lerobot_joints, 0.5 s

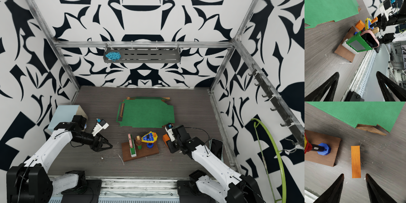R joints 28 60 34 -35 0 0, 222 -185 98, 42 22 -88, 47 -88 0, 49. L joints -1 70 47 -65 52 34, 185 171 162, 1 -79 -61, -58 -51 64, 90. Camera -114 -63 914, 62 0 -78, 1 -100 1
{"right_j1.pos": 28.1, "right_j2.pos": 59.9, "right_j3.pos": 34.0, "right_j4.pos": -35.2, "right_j5.pos": 0.4, "right_j6.pos": 0.0, "right_grip.pos": 54, "left_j1.pos": -1.1, "left_j2.pos": 70.0, "left_j3.pos": 47.0, "left_j4.pos": -65.2, "left_j5.pos": 52.0, "left_j6.pos": 34.3, "left_grip.pos": 99}

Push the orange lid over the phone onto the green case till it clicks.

{"right_j1.pos": 26.5, "right_j2.pos": 62.9, "right_j3.pos": 31.7, "right_j4.pos": -29.2, "right_j5.pos": -1.5, "right_j6.pos": -3.2, "right_grip.pos": 54, "left_j1.pos": -1.1, "left_j2.pos": 70.0, "left_j3.pos": 47.0, "left_j4.pos": -65.2, "left_j5.pos": 51.9, "left_j6.pos": 34.3, "left_grip.pos": 100}
